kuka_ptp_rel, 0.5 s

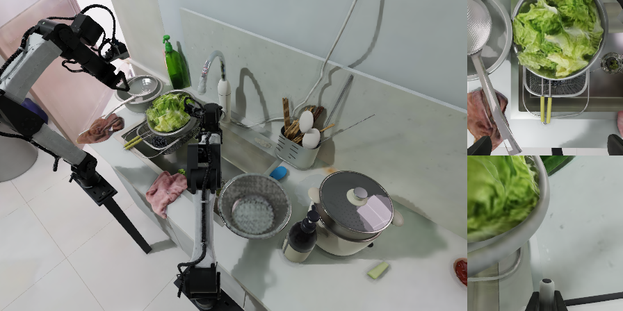R joints 40 151 115 22 -10 -61, 530 173 92, 62 75 -23, 53 -19 83, 12. L joints 12 77 97 -85 6 11, 270 350 295, 44 0 -90, 0 -100 0, 94. Camera -53 -462 812, 48 41 -77, 64 -77 -1

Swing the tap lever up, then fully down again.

R: PTP_REL {A1 0.07, A2 -0.08, A3 -0.04, A4 -0.12, A5 0.53, A6 0.74}
R: GRIP(5.8)
